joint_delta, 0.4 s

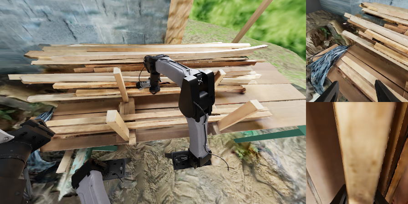R joints 22 129 114 -69 3 -69, 430 -62 61, 9 -1 -100, 100 2 9, 37. L joints 46 26 49 -50 7 3, 151 364 267, 70 55 -46, 62 -78 1, 60. Camera 53 8 551, 50 -10 -86, -10 -99 5

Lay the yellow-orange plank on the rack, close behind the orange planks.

R530487627366568511463 L500499500501500500501
